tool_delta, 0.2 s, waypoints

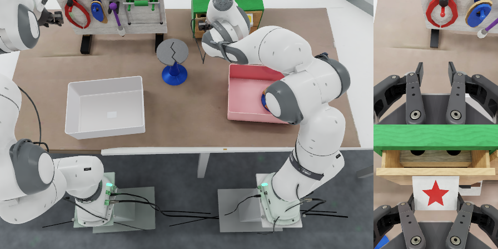R 108 977 872, -2 89 46, 100 0 5, 64. L -497 767 717, -4 87 49, 100 0 8, 44. Camera 1110, -1 92 38, 100 1 0

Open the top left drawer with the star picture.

R440502468499501500459 L500500500500500500499
